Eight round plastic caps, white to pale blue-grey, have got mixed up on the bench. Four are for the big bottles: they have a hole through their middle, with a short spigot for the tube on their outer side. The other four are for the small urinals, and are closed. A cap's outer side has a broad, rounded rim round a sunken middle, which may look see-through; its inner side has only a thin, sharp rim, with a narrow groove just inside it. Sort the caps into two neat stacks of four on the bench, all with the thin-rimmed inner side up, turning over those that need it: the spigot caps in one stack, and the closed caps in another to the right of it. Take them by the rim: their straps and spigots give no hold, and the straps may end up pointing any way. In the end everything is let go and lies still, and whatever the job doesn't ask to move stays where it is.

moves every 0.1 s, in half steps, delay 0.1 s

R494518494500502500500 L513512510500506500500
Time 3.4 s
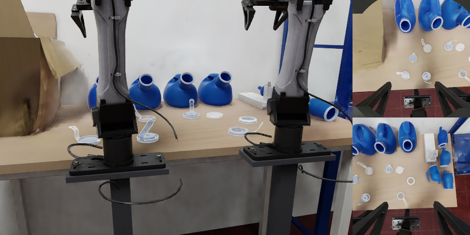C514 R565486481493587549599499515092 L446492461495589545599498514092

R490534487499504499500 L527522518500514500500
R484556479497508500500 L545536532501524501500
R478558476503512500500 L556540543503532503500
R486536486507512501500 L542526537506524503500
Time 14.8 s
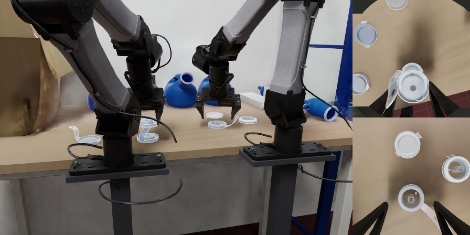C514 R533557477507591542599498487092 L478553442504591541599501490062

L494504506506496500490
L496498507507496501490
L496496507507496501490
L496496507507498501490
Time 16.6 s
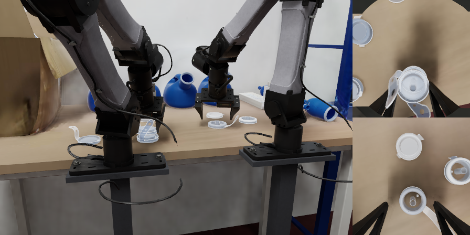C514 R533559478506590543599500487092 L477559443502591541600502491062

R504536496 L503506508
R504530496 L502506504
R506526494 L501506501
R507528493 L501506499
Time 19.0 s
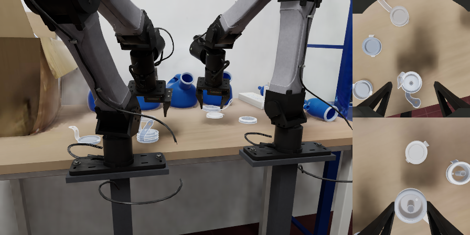C514 R528550481500593536599506485061 L479548449504589545600500493089

R472458498467526537490 L515458522498498456500
R469464489463526539490 L523458528499500446500
R466466484461526540490 L530456532502502443500
R464464482461526540490 L535452539506502439500
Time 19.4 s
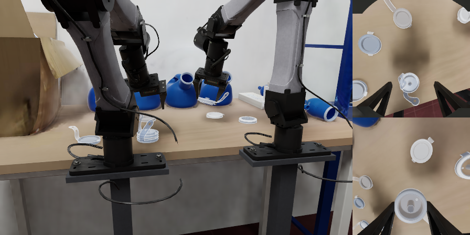C514 R525544484486596525594521472061 L478545451516589542598481502089

R462462485463526542490 L538444547511502439500
R462460485461526543490 L536440554516500437500
R460458487461526543490 L534436557517500436500
R460458487460526542490 L532434559517498436500
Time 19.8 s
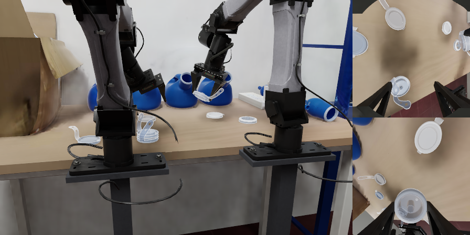C514 R521540484468594513584534457061 L480544455537583542590456507089

R457456487460526542490 L531432560517498436500
R457454487460526545490 L531428560518496435500
R457454487460526545490 L528426560518496435500
R457454490460524545490 L525428557518496435500
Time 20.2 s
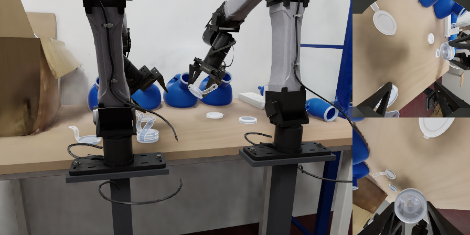C514 R516537485451587503570542442061 L483540462556569547573433511089

R456452491460524545490 L524432553517496436500
R456452491459524546490 L522438546514496436500
R457452492459526546490 L521446539513496435500
R457454495460526548490 L518448536511494436500
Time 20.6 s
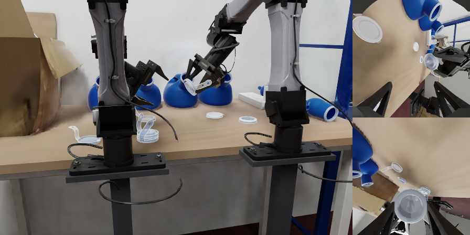C514 R512533484435575496554543428061 L486535469569549553551415513089

R459458497460524548490 L515446536513494437500
R460466495460524548490 L513440535517496439500
R462470494460524548490 L512436534520496439500
R463470495464522543490 L512434528520498447500
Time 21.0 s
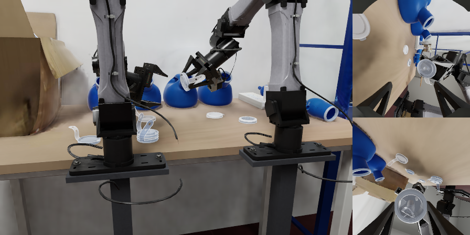C514 R507530484420560493536539415061 L488535474576529559522404518089

R466466498471518539490 L512428525523498456500
R473460502482512530490 L510428515525502471500
R475458501491506521490 L514436508524504484500
R474460498496504516490 L517448505521504492500
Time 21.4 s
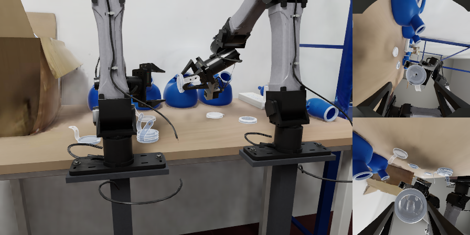C514 R504531483412547494523531408061 L489531478577511563501401517089

R473464493497502511490 L518466504514504497500
R476468488497500509490 L514480505510502498500
R477466486499498507490 L507486507508500500500
R483468486499498507490 L502488507507500501500
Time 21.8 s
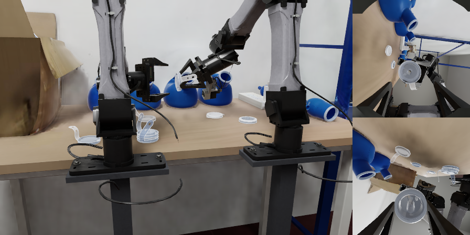C514 R502530485411545496520530407061 L492527478579506561498401512089

R487468488499498507490 L499490507507500501500
R488470486500498506490 L499490504509500503500
R488470486500496506490 L499490504509500503500
R488470486502496507490 L499490504509500503500
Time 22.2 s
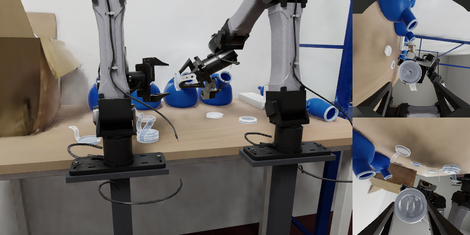C514 R501530485411544496519530407061 L492526479579506562498401512089

R490474487500496506490 L499490504507500501500
R494482492 L499492504506500503500
R497492494 L499494504
R499496499 L499494504
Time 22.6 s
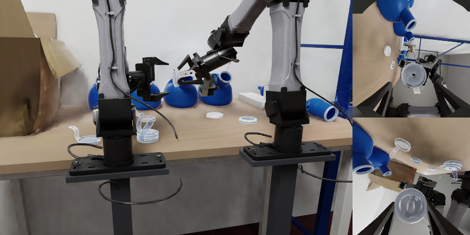C514 R500527483410542495520531407061 L492526479579505562498401511089

L499494504
L499496504
hold
hold
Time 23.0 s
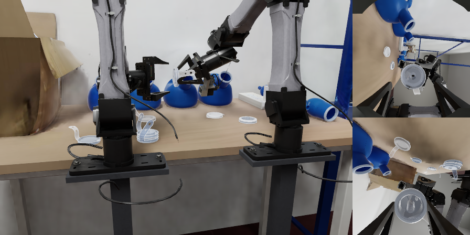C514 R500526483409542495520531407061 L492525479579505562499400509089

hold
hold
L513500510
L526500516
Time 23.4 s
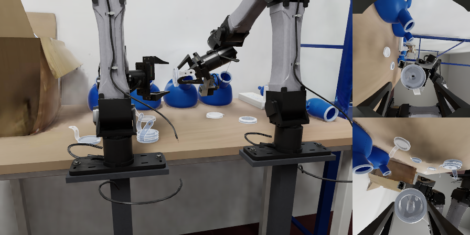C514 R500526483409542494520531407061 L492525479579505562499400508089

L537502519
L541510518
L526514514493496499500
L510514510493496499500
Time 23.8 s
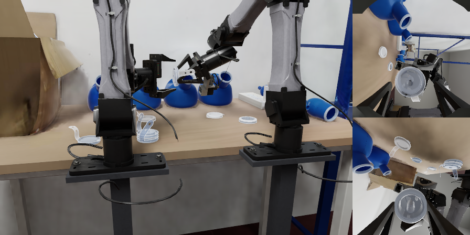C514 R500526483409542495520531407061 L498524481580504560500400506089

L499512507493496499500
L497512506493498499500
L499514504493498499500
L500514503493498499500
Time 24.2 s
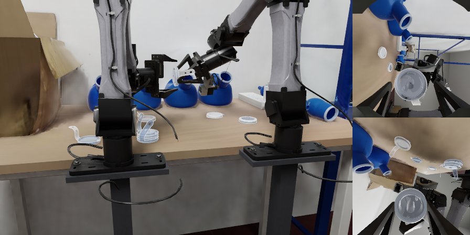C514 R500526483409542495520531407061 L499524482579504561500400506089

L500512503493498499500
L500508500
L501504499496500499461
L501502499499502499461
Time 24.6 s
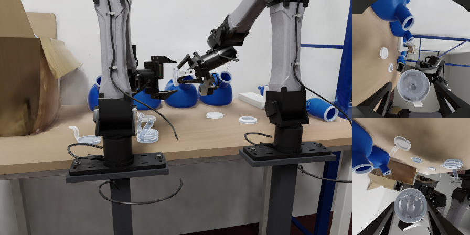C514 R500526483409542495520531407061 L499525483578505562500400508079

L501502499499502499479
L503502497499502499488
L501502499499502499488
L501502499499500499488
hold
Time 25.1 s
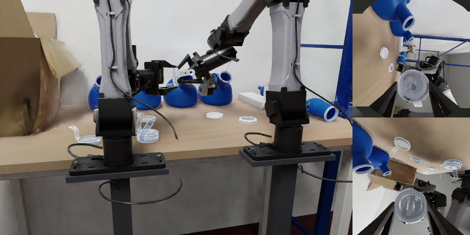C514 R500526483410542495520531407061 L499525483578505562500400508062

hold
R501500499500500500530
R501500499500500500530
R500500500500500500520
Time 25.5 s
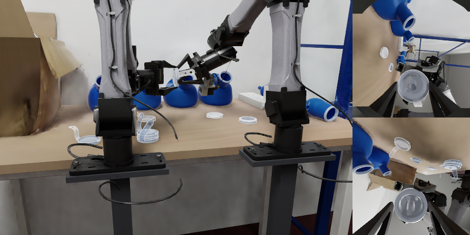C514 R500526483410542495520531407080 L499526483578505562499400510062

L500496497
L500496497
L500496497
R514498500 L481498490
R527498501 L463500484
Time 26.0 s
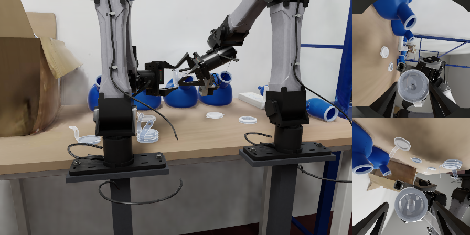C514 R500526483410542495520531407090 L499526483579505562499401510062

R534496502 L454512459
R537494505 L455520434
R528496502 L475512434507506501490
R518498501 L486498442513512512490
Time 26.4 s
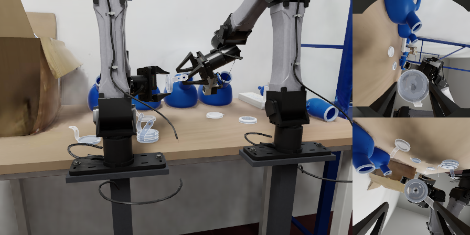C514 R503525483410542494520531407090 L492531478576508564497401516062

R511500500 L489492454516512524490
R509500503 L488500449512514537490
R509500503 L488522444501514545490
R507502504 L486544442491516550490
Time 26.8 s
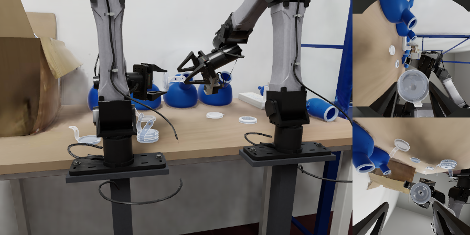C514 R504525483410542494521531407090 L490528472577511563510401506062

R507502504 L486552445486516553490
R504502501 L486556442484516554490
L485554435486514555490
L483550434487514557490
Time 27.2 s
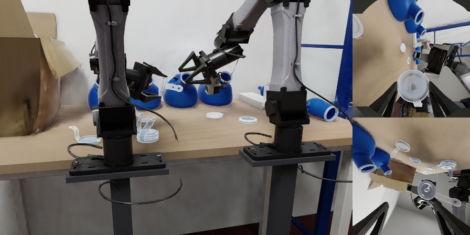C514 R505525483410542494520531407090 L488531466575531558535407505062

L480544434488512555490
L479538438490512557490
L480532440493512557490
L480526442493512557490
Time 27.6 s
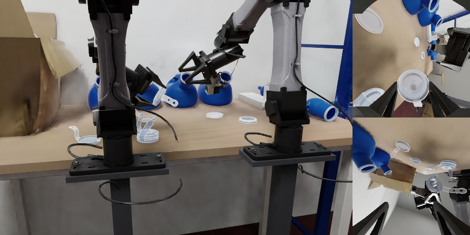C514 R505525483410542494520531407090 L485537459565553554560420506062

L482524444493514557490
L480522445494514555490
L478522448494512555490
L478522451494512555490
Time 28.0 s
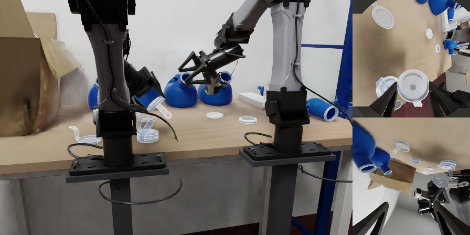C514 R505525483410542494520531407090 L483541451551571549580440503062

L476520455494510558490
L475520459494508558490
L472520462494506558490
L467520468497504558490
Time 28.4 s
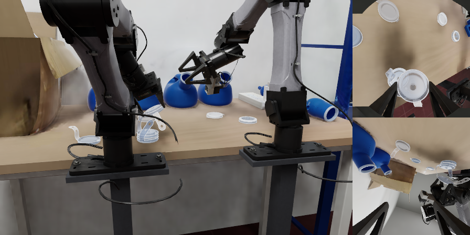C514 R505525483410542494520531407090 L482545445533583545593465496062

L465522472497502558490
L468514481497498541490
L469516484496494535490
L469518484495492531490
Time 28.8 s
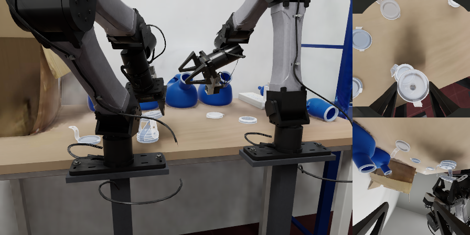C514 R505525483410542494520531407090 L481547443515588544599488489062

L477518484495496526490
L478522485495494517490
L480526486493492510490
L483530486493494507490
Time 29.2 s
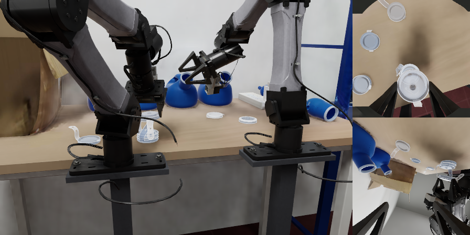C514 R505525483410542494520531407090 L479548443506589546599499489062

L488526489493496504490
L491518495
L494512497
L494508500
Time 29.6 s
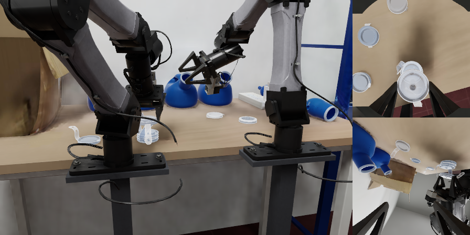C514 R505525483410542494520531407090 L478551441504590543599500490062

L494508500
L496506499
L496506499
L494506497
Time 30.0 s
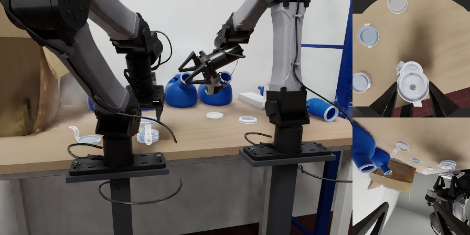C514 R505525483410542494520531407090 L478551441504590543599500490062

L496504499
hold
hold
hold
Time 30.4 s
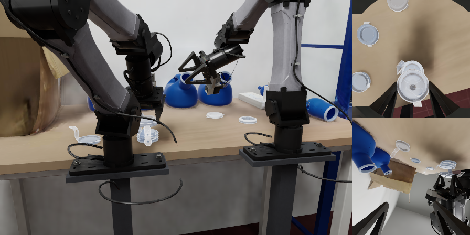C514 R505525483410542494520531407090 L478552441504590543600501490062

L500510514
L501522528
L502528527
L502526521
L505514515507504498490
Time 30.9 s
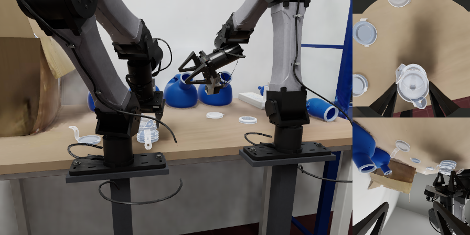C514 R505525483410542494520531407090 L477556443502592540600502492062

L505506513507504498490
L503502508504504498490
L503500506
hold
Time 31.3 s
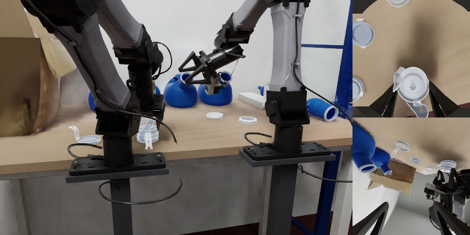C514 R505525483410542494520531407090 L478557444502591542600501492062

hold
hold
hold
hold
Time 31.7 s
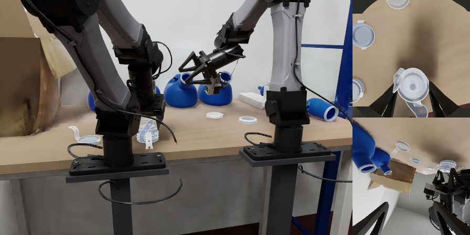C514 R505525483410542494520531407090 L478557445502590543600501492062

hold
hold
hold
L503500500500500500528
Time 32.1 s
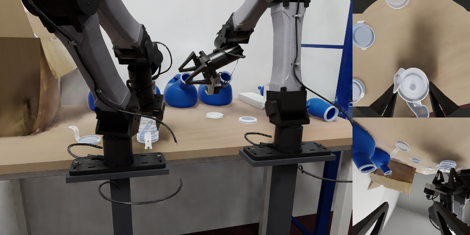C514 R505525483410542494520531407090 L477558445502590543600502491062

L501500499500500500528
L501500499500500500519
hold
hold
